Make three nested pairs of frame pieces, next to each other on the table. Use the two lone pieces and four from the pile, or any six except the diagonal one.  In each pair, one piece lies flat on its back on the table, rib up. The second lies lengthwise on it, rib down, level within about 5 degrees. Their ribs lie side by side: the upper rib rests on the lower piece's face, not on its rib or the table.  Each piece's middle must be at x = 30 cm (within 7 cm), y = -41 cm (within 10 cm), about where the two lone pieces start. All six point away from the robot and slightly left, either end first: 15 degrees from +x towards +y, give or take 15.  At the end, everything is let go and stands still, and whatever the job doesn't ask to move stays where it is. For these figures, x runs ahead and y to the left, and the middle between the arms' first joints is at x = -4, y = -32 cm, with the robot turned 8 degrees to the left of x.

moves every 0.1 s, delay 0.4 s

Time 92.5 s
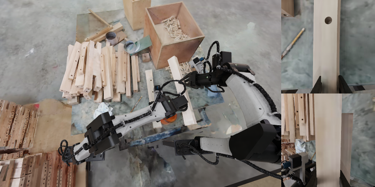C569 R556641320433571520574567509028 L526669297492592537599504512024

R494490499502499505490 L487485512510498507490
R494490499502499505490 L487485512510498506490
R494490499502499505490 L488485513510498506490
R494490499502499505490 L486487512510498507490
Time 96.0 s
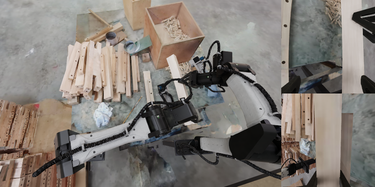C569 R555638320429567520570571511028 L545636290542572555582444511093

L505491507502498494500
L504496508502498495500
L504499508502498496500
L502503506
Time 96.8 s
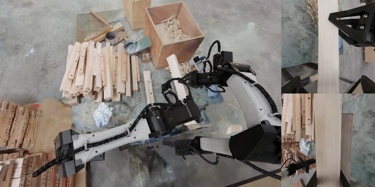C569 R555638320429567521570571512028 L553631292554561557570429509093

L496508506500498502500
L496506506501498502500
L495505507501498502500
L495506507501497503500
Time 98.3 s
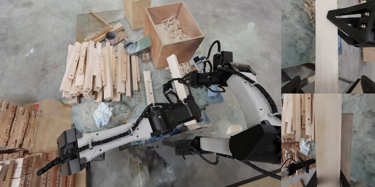C569 R555638320429567521570571512028 L554633292555561557570429509093

L494503504501498502500
L495503504501498502500
L495502504
L495502504
L495502504
L495502504
L495502503
L495502503
L495502503
L496503505501498503500
L497505507501498503500
L500509511501498504500
L502512515502497504500
L507512518502498503500
L510507519503498502500
L512499518504499500500
L512495515504500499500
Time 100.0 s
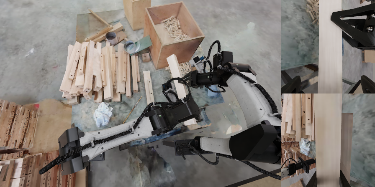C569 R555638320429567521570571512028 L554636294553563557571430510093

L510491511504500498460
L508489508504500498460
L507487506504500498460
L501494504503500501460
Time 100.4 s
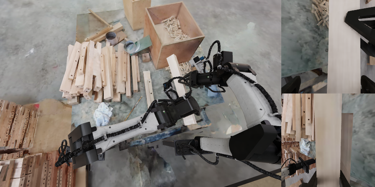C569 R555638320429567521570571512028 L556643299549565558574434513093

L499497504502500502460
L497500503502499503460
L497500503502499503460
L497500503502499503460
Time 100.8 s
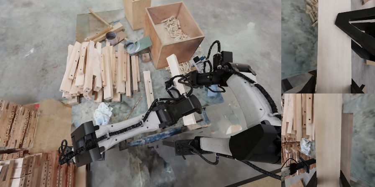C569 R554638320428566521569572512028 L559641300552562559571430511040

R501501500500501498534 L497500503502499503490
R501501500500501499534 L497500503502499503490
R503499499500500499528 L498499503502499503490
R505500499 L501487505503500498490
R513495497 L503475506505500495490
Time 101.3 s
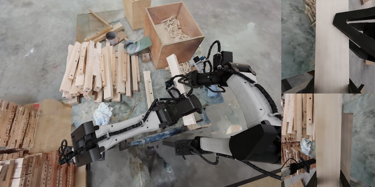C569 R554638320428566521569572512032 L559641300552562558571430511040

R519488496 L504471507505500494490
R525478499502500498500 L496472506505500498490
R527474500504499498500 L489472506504500502490
R524473505507498498500 L477472507504501508490
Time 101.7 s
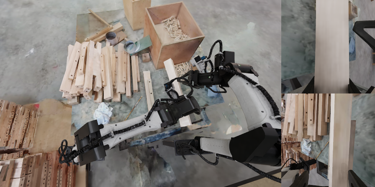C569 R555636319428566522569571513060 L556648299546569556577438513040

R521474510510497498500 L469470507504501513490
R515482513509496499500 L462468507504501516490
R512489514507497499500 L459467506504501517490
R507499511502497500500 L456470504504501519490
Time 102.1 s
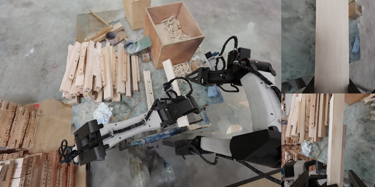C569 R565625320430565530571569517060 L552651299540574554583445514040

R504505508 L453473504504501520490
R503507507 L452476504504501521490
R503509506497499500500 L453479504504501521490
R503509506497500500500 L466476505505501514490
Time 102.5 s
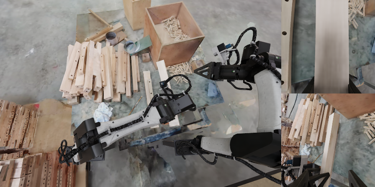C569 R568618323430562536571565526060 L542652299526582551592463513040

R503509506497500500500 L471481505506501511490
R503509506497500500500 L476485505506501509490
R503509506497500500500 L477489505506500509490
R503509506497500500500 L478494505506500508490
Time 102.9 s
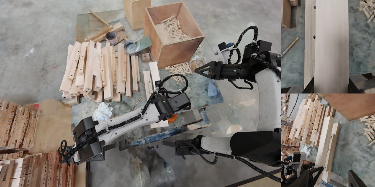C569 R569617323430561536571565528060 L528655299505588547599489511040

R503509506497500500500 L480496504505499506490
R503508506497500500500 L483496505505499505490
R502506504 L487493506506499502490
R502502503 L490491507507499501490
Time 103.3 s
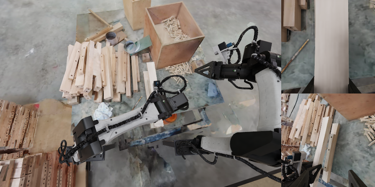C569 R569617323430561536571565528060 L524656299499588548600497509040

L492489507507499500490
R501499501 L494487507507498499490
L496488508508498498490
L495489508507498498490
